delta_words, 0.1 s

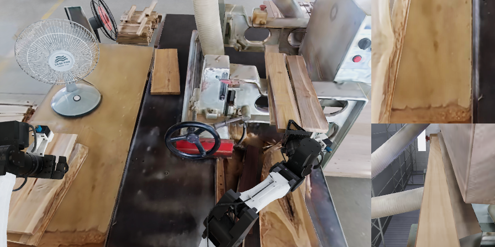R 368 683 637, 10 -1 100, -1 100 1, 22. L -417 694 466, 2 87 50, 100 2 -6, 95. Camera 1019, 0 73 69, 100 0 0

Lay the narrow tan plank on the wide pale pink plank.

R left 10 up 40 near 8 tipaway 3 tipright 5 close 22 L right 0
